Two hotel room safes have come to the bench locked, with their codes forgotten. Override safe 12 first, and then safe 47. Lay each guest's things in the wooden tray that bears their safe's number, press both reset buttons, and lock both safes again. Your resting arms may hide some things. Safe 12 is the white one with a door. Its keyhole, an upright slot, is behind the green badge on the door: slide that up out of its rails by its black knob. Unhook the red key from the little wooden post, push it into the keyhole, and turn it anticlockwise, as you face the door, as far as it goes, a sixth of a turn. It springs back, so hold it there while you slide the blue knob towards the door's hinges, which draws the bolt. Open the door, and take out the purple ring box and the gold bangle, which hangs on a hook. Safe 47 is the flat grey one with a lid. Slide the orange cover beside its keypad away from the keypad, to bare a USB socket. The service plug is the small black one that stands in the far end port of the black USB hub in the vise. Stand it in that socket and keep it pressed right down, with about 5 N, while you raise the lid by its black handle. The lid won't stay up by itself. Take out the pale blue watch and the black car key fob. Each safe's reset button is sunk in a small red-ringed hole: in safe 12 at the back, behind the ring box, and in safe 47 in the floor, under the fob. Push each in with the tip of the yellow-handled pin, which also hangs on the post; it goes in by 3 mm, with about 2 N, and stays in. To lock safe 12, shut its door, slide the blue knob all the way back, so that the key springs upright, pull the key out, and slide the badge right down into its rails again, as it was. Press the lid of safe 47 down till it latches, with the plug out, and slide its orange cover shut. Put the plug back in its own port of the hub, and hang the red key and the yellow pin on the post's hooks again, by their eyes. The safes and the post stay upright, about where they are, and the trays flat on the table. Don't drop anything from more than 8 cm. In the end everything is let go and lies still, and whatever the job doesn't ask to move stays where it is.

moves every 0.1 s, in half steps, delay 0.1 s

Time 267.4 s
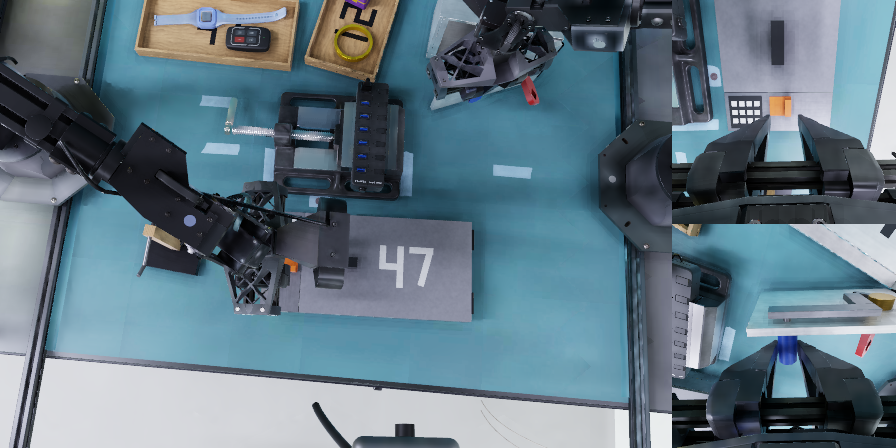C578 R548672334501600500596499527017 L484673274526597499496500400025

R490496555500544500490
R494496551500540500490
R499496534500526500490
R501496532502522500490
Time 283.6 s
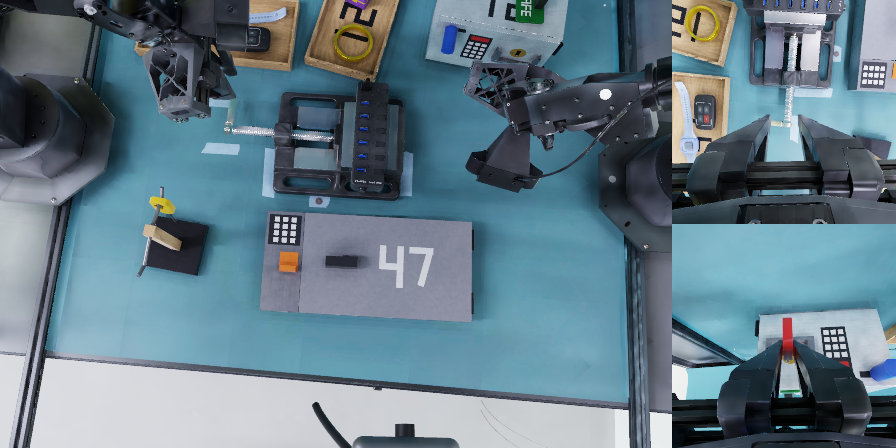C578 R564674337516583554404500528007 L469654326542591501501501400025

R441460423483520517494
R456476447485518515494
R456484451483520515494
R449486446481524518494
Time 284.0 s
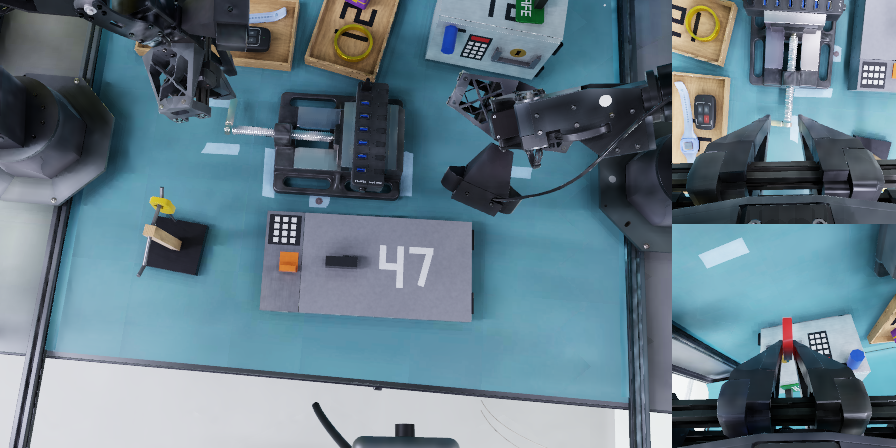C578 R556668326514589544408495540007 L469654326542591501501501400025

R443486436478528520494
R440486435476528520494
R440484435476528522494
R441484437476530522494
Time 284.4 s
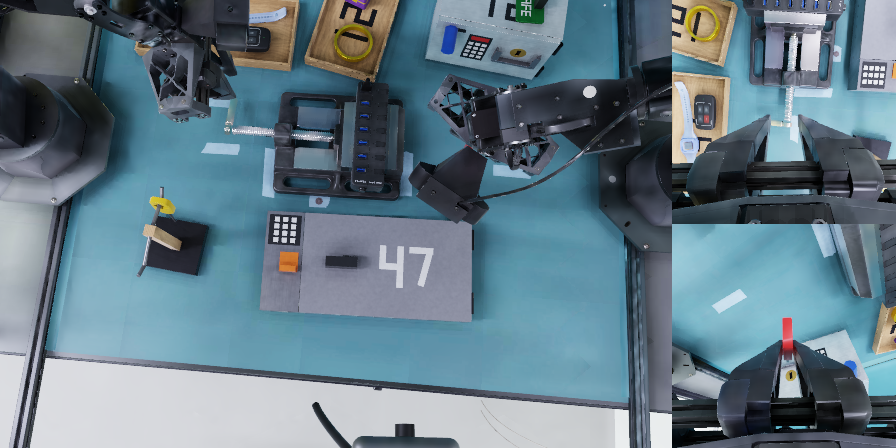C578 R548666317511595530418492557007 L469654326542591501501501400025

R438482435476530522494
R438482433476530522494
R438482433476528522494
R436482433476528524494
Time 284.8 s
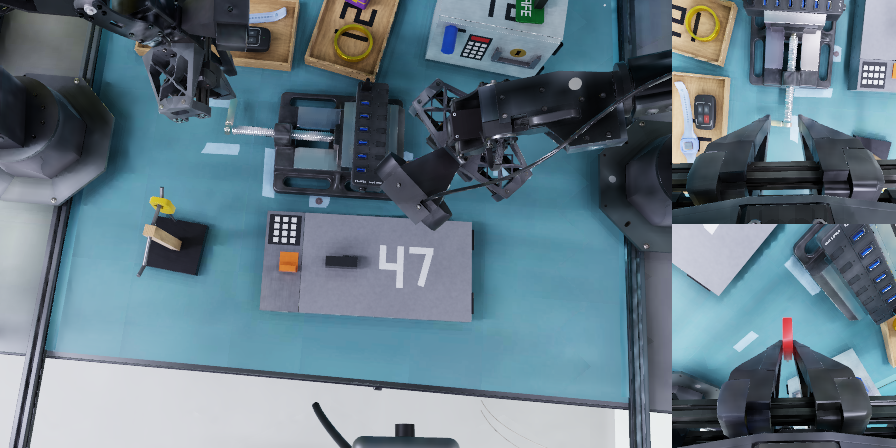C578 R539664307504599514432492573007 L469654326542591501501501400025

R434482431476528524494
R434480429476528524494
R430480431476526526494
R426482432478524528494
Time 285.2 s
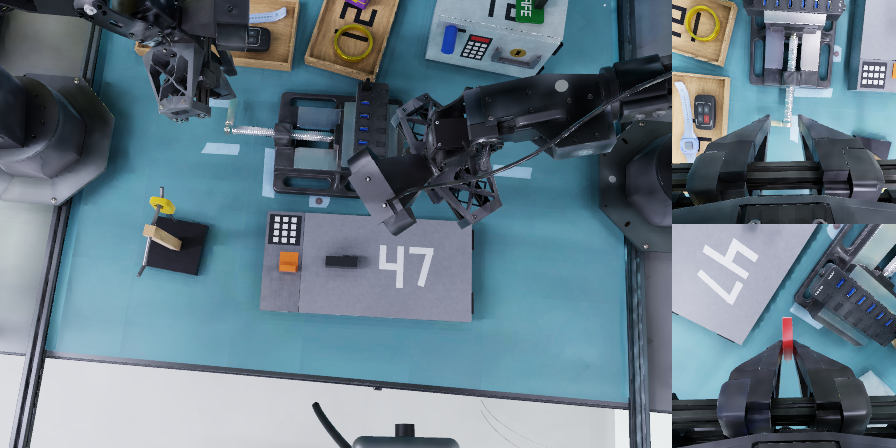C578 R529662297493600500449496586007 L469654326542591501501501400025

R444484448486516521494
R440488451488514521494
R430490450488514525494
R426490450488514527494
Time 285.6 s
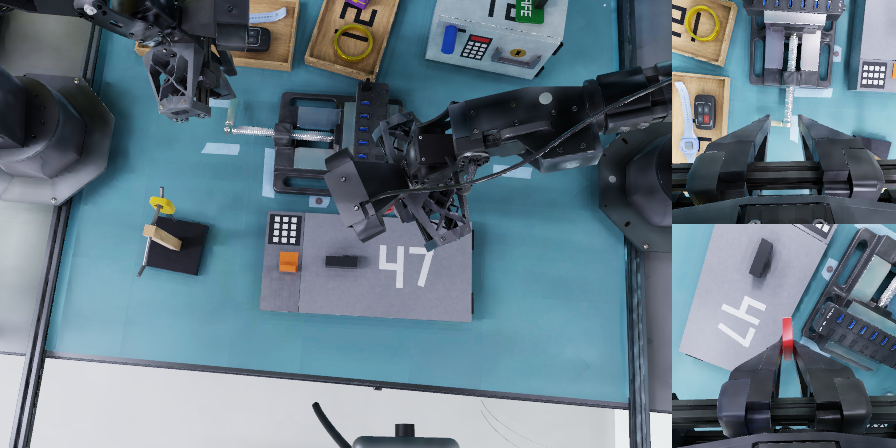C578 R519662290481598493461499592007 L469654326542591501501501400025

R424490450488514527494
R420490448488514529494
R422490450488512529494
R420488448490512529494
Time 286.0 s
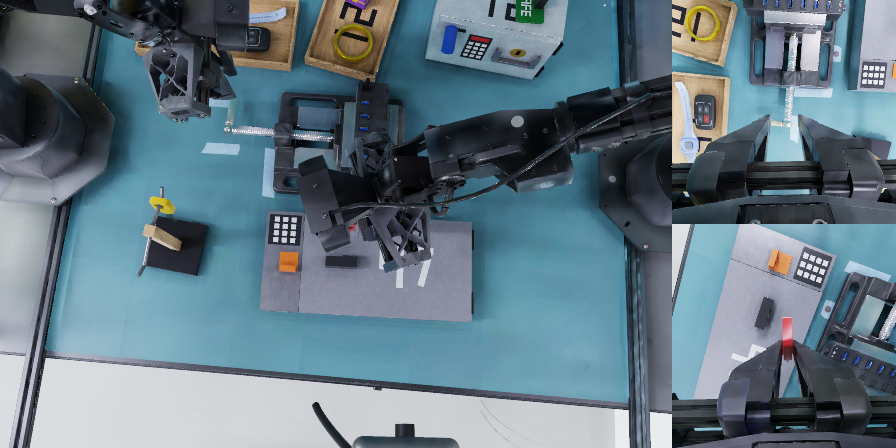C578 R507663284467594490471500596007 L469654326542591501501501400025

R418488449490514531494
R422488448490512529494
R420484448490512531494
R418482449488514531494
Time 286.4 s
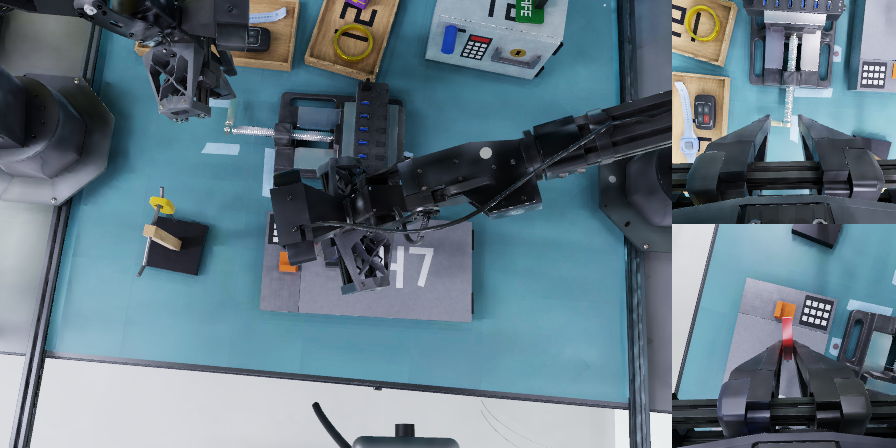C578 R494665278453588489481502598007 L469654326542591501501501400025

R422482450490512531494
R422480448490510531494
R419480446489512533494
R422476448491510533494
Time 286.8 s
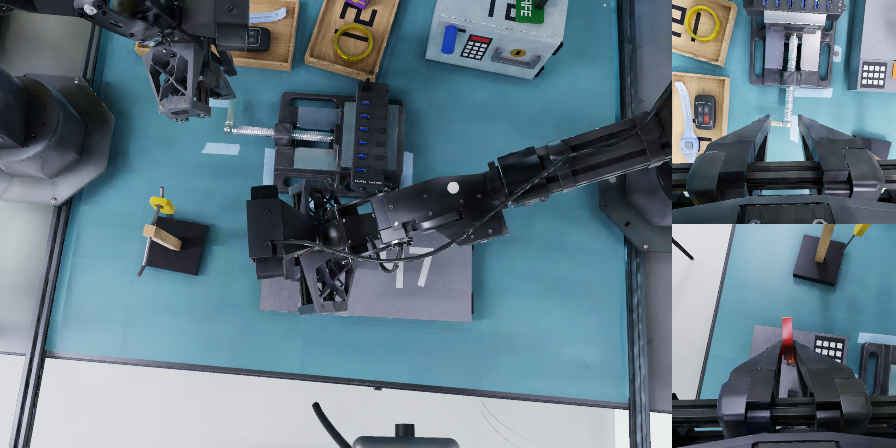C578 R481666272440579491491505599007 L469654326542591501501501400025

R423476446490510531494
R421476444491510533494
R432472449492508529494
R431470447494506529494
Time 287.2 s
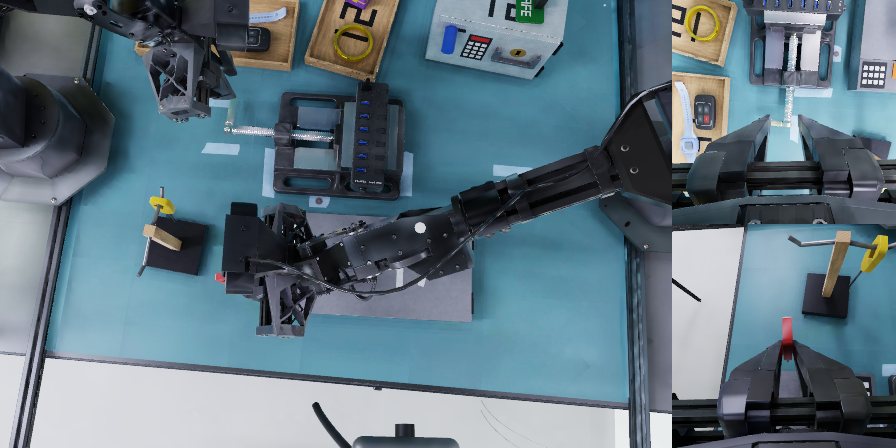C578 R469668266428570493501510599007 L469654326542591501501501400025

R425468446492508531494
R438470449494506529494
R434468457496502528494
R427468464496502526494
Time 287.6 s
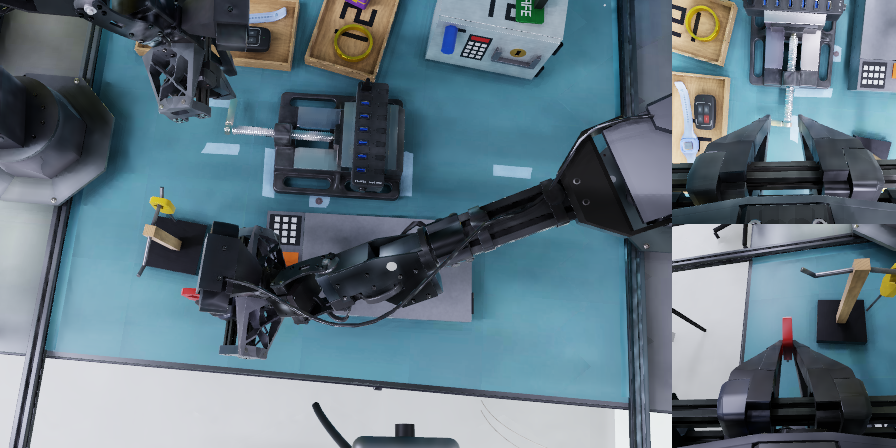C578 R457670261420560497507514599007 L469654326542591501501501400025

R443466471498500522494
R450468482497500518494
R451462486499498518494
R451464490497498516494
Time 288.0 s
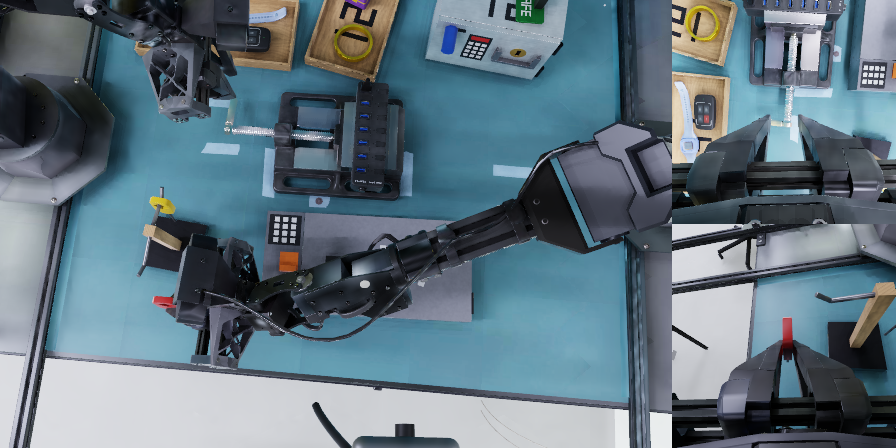C578 R448671259415553498508515599007 L469654326542591501501501400025

R463462493499498514494
R470462502497502512494
R472460504497502510494
R476460502497502510494
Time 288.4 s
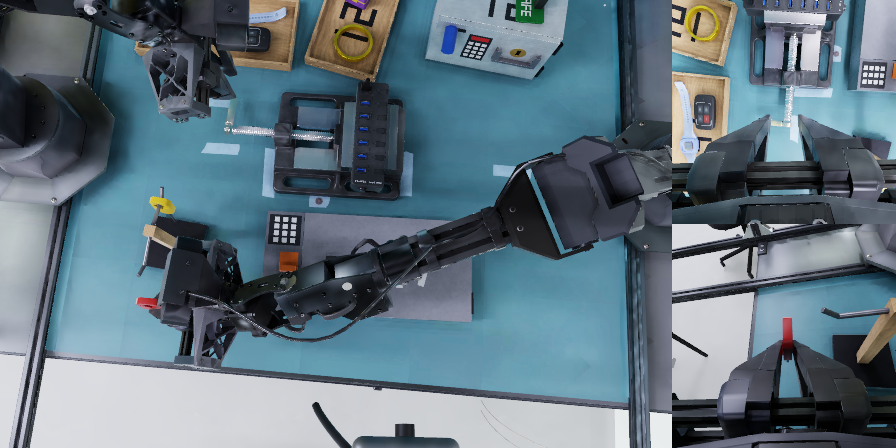C578 R443673259414551499508516598007 L469654326542591501501501400025

R478458502497502510494
R484456501497502508494
R486458505497504506494
R487458507497504506494
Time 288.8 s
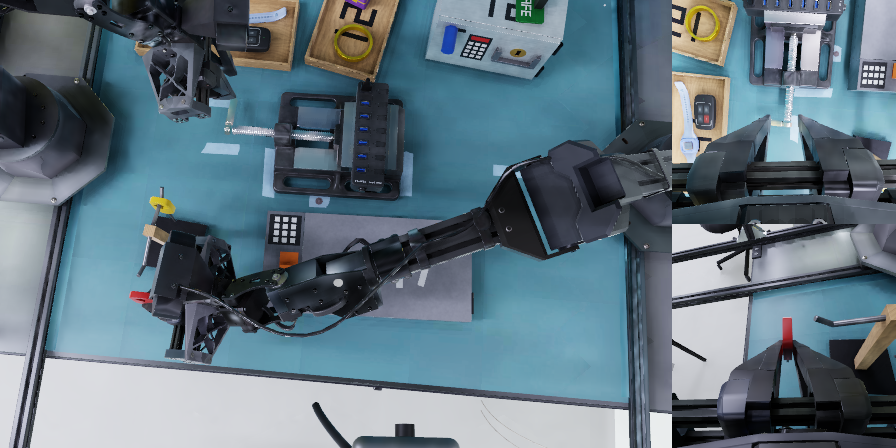C578 R440674261414551500510517598007 L469654326542591501501501400025

R488458505497502508494
R492456499497500508494
R492454495497500508494
R493454491499498508494
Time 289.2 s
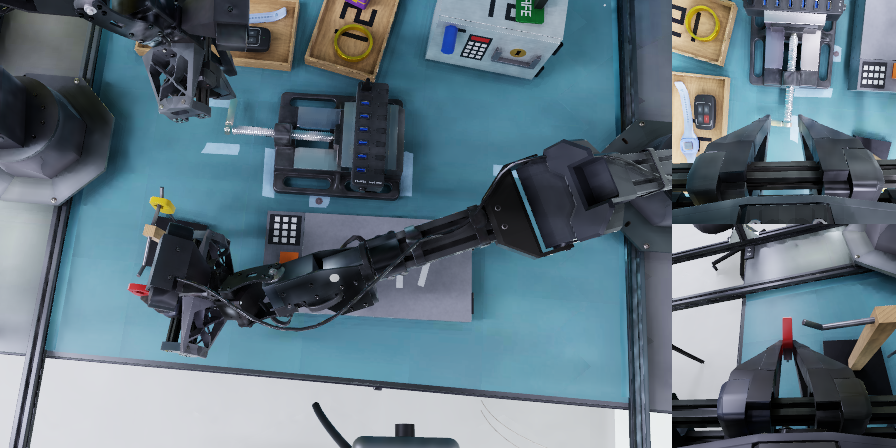C578 R440674263414551502513517598007 L469654326542591501501501400025

R493454489499498508494
R493456489499498508494
R495460490499498508494
R497468490498498506494
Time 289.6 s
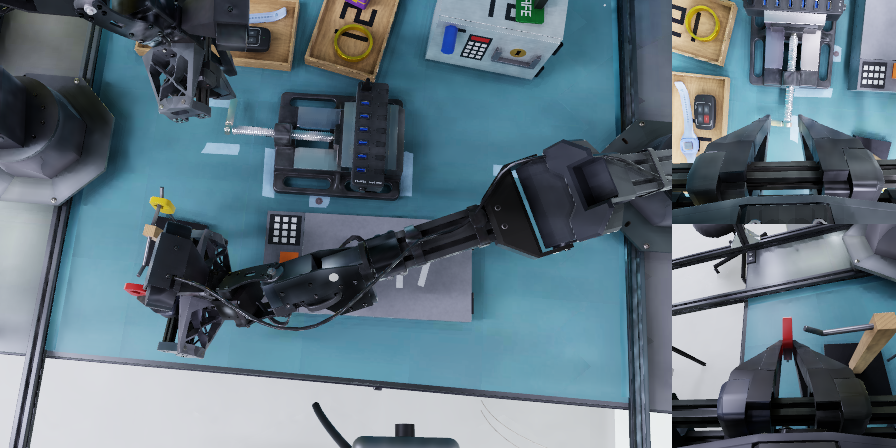C578 R439672263414550502512518598007 L469654326542591501501501400025

R500472494
R500474496
R498474496
R500486496
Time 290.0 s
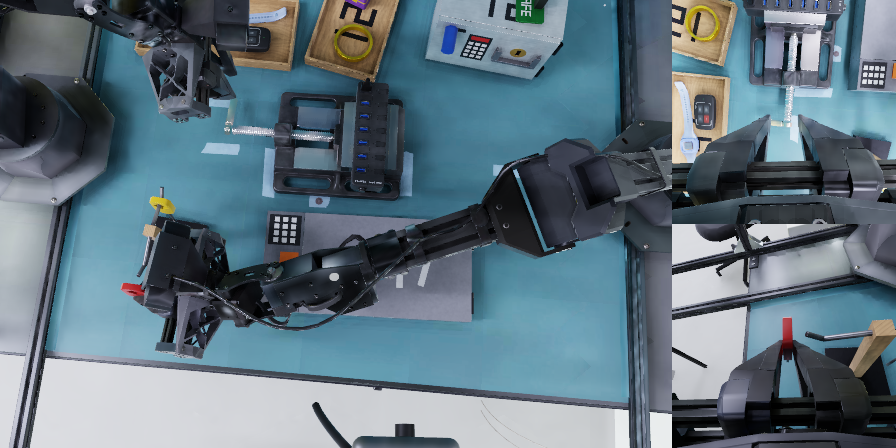C578 R439670263413549501512518598007 L469654326542591501501501400025

R502494498
R500494496
hold
R502504498
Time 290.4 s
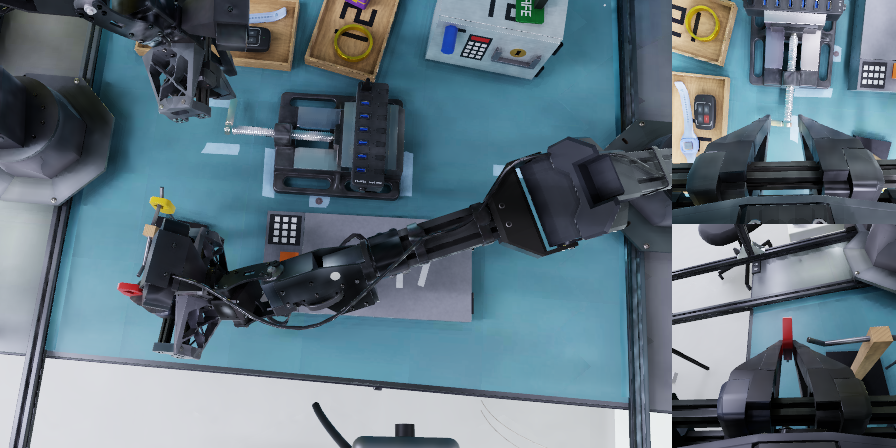C578 R438668263412548501511519598007 L469654326542591501501501400025

R502504498
R502504498
hold
R502504500
hold
R500506500
hold
R500504502
hold
R500504502
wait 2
R502506506500498498494
R505506516500498496494
R506504522
R502496524498500498494
